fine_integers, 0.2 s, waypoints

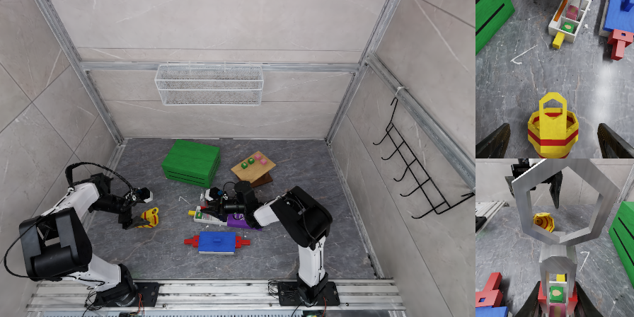R 279 62 96, 11 96 -24, 99 -10 2, 27. L 261 285 95, 17 -62 -77, -97 -26 0, 88. Camera -138 -54 877, 65 -1 -76, -1 -100 1
27939,6166,9644,-14700,-13399,-11632,2682,26089,28479,9541,20760,-15952,7557,8795

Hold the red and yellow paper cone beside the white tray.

27828,5678,8095,-15063,-13211,-11494,2029,26097,28486,9627,20779,-15905,7523,8848
